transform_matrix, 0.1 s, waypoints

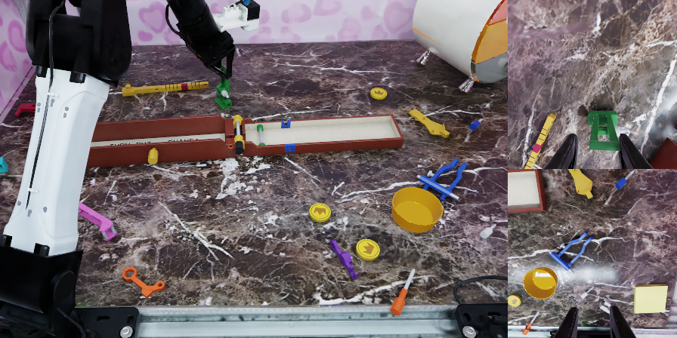R 253 -319 193, 20 1 -98, 0 -100 -1, 26. L 503 118 82, 21 -27 -94, -84 -53 -3, 37. Camera -219 45 540, 70 1 -72, 0 -100 -2
right matrix: 0.979 0.000 0.202 0.253 -0.003 -1.000 0.013 -0.319 0.202 -0.013 -0.979 0.193; gripper: 0.026
left matrix: 0.493 -0.845 0.208 0.503 -0.800 -0.534 -0.274 0.118 0.342 -0.031 -0.939 0.082; gripper: 0.037

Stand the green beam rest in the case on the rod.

right matrix: 0.977 0.000 0.214 0.253 -0.001 -1.000 0.004 -0.318 0.214 -0.004 -0.977 0.193; gripper: 0.027
left matrix: 0.492 -0.852 0.181 0.501 -0.808 -0.524 -0.268 0.117 0.323 -0.015 -0.946 0.063; gripper: 0.036
